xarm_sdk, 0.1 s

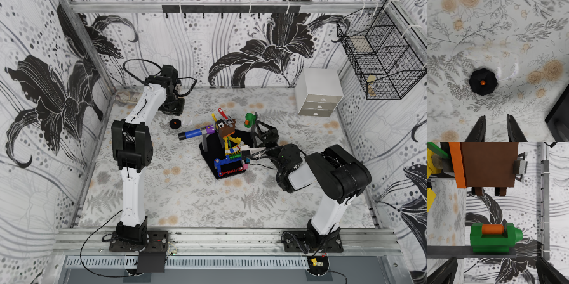R 384 -125 151, 88 48 2, -2 0 100, 85. L 498 206 115, 27 -8 -96, -20 -98 3, 21. Camera -125 39 903, 52 1 -86, 0 -100 -1
right.set_servo_cartesian([383.5, -125.5, 151.2, 88.9, 0.8, 118.7])
right.set_gripper_position(788)
left.set_servo_cartesian([498.4, 206.3, 115.0, 178.2, -16.1, -10.8])
left.set_gripper_position(198)

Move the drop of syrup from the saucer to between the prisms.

right.set_servo_cartesian([383.7, -125.5, 151.0, 89.0, 0.8, 118.7])
right.set_gripper_position(797)
left.set_servo_cartesian([504.7, 222.6, 86.5, 179.5, -15.4, -8.7])
left.set_gripper_position(211)
